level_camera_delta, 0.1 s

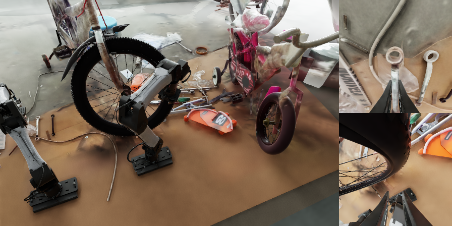R -13 752 795, -15 94 30, 93 24 -29, 29. L -827 960 830, -1 100 1, 94 1 33, 14. Camera 989, 0 73 69, 100 0 0

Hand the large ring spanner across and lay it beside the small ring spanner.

R577520544493533503497 L497521497498500498486
